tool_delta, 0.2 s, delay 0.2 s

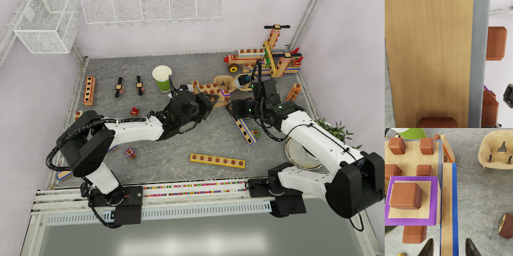R 137 679 452, -50 68 53, 86 33 39, 33. L 69 660 464, 72 32 62, 30 -94 14, 43. Camera 844, -2 88 47, 100 2 0

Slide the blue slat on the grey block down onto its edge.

R506500506500503500499 L500500500500500500457
